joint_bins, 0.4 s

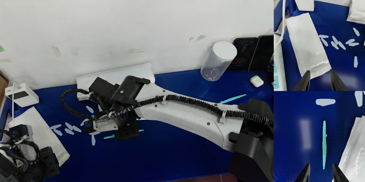R joints 49 129 110 -66 -6 -40, 289 129 71, -2 14 -99, 100 -1 -3, 39. L joints 37 64 36 -26 17 21, 258 362 116, 62 11 -78, 17 -99 0, 36. Camera 109 122 670, 46 -10 -88, -21 -98 0

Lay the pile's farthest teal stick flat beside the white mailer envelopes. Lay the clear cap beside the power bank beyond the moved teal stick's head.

127 125 124 129 127 128 107 128 128 128 128 128 128 97
